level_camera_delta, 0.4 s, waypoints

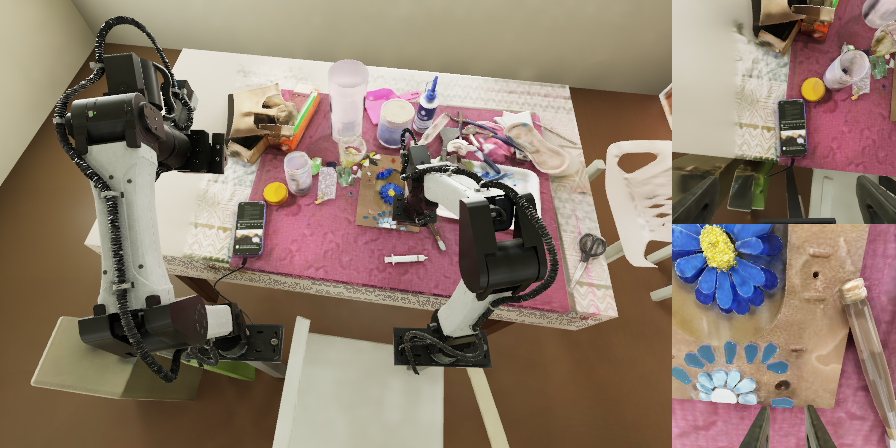R 181 813 425, -2 99 13, 100 3 -8, 23. L -255 528 404, 4 89 46, 100 -2 -3, 94. Camera 847, 0 89 46, 100 0 0

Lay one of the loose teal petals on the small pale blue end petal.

R494512492494500500499
